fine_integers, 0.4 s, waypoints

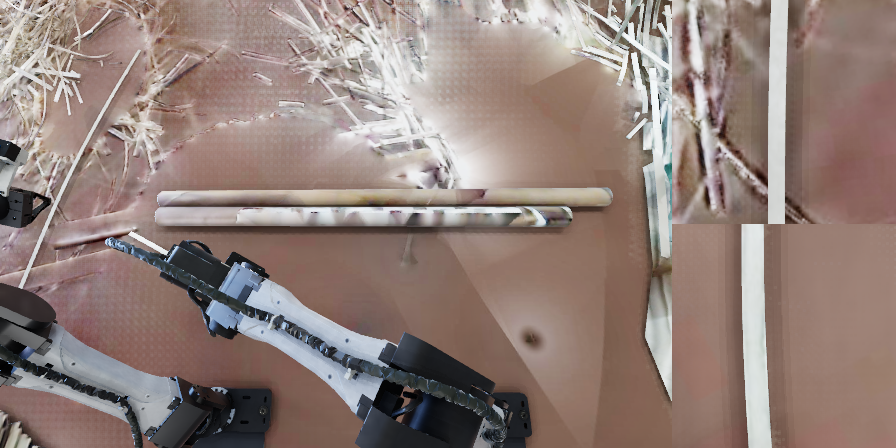R 221 209 63, 19 36 -91, 89 -46 0, 40. L 381 614 80, 46 6 -89, -19 -97 -16, 40. Camera 137 -8 713, 29 3 -96, 1 -100 -3
22105,20892,6276,-24590,-14897,-5312,3979,38107,61438,8008,-29272,3352,-6968,3986

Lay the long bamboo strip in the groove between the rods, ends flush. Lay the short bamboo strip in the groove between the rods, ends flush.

22705,22837,7528,-24030,-14755,-6072,3960,38115,61879,7895,-29260,3500,-7283,3964
